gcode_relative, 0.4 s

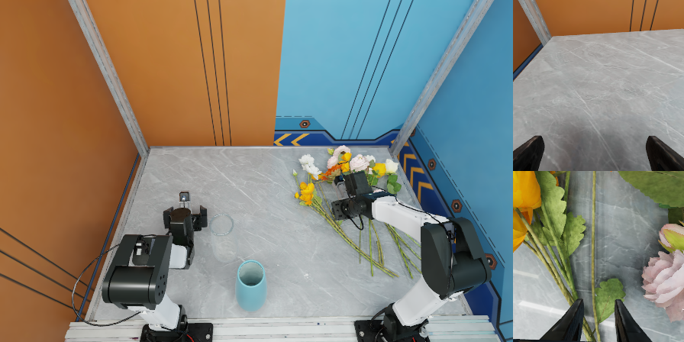R 381 -222 54, 46 8 -89, 22 -98 2, 31. L 384 323 63, 90 16 -40, 12 -99 -12, 94. Camera -124 96 880, 64 -2 -77, -2 -100 1

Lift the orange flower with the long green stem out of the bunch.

T1 G91 G1 X1.8 Y2.2 Z-5.4 A0.0 B0.0 C0.0 S30.0
